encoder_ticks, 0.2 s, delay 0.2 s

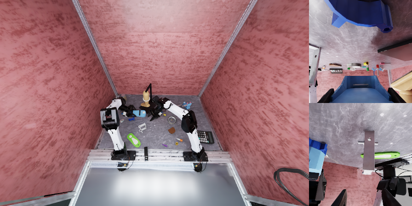R joints 41 127 116 -64 -41 104, 291 93 145, -29 61 -74, -86 -51 -8, 45. L joints 10 115 87 -68 45 -81, 369 249 108, 4 -71 -70, 100 6 1, 68. Camera -130 52 873, 64 0 -77, 1 -100 1
2512,3499,3364,1319,1578,3229,45,2159,3356,3034,1274,2560,1131,68

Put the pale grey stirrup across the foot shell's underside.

2505,3512,3370,1289,1541,3245,44,2159,3356,3034,1274,2560,1131,27
